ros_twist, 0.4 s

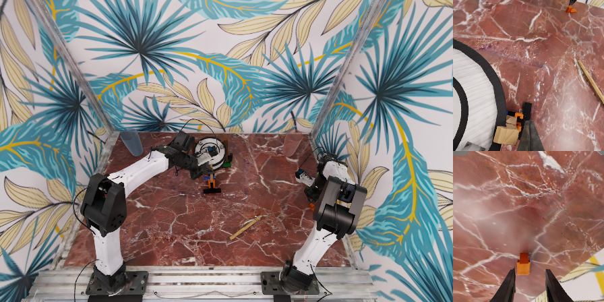R 317 -465 50, -3 -7 -100, 58 -81 4, 34. L 383 -12 157, 10 -71 -70, -97 -24 10, 0. Camera -110 -60 911, 63 -2 -78, 0 -100 2

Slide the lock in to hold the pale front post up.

right_twist: {linear: {x: 0.002, y: 0.000, z: -0.001}, angular: {x: 0.00, y: 0.00, z: -0.01}}
right_gripper: {position: 0.034}
left_twist: {linear: {x: 0.000, y: 0.000, z: 0.000}, angular: {x: 0.00, y: 0.00, z: 0.00}}
left_gripper: {position: 0.000}
